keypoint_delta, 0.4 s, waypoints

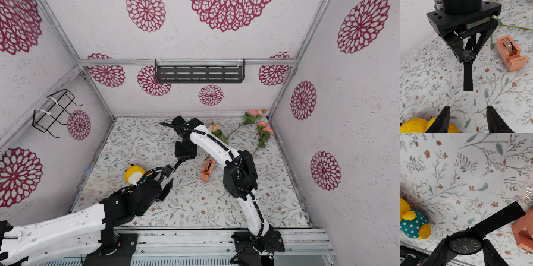R -86 667 399, -26 97 1, 97 26 2, 42. L -145 631 283, 31 50 81, 80 32 -51, 44. Camera 797, 0 77 64, 100 0 0

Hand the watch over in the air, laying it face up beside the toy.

R500500500540511501460489499 L520552557496497505503500499
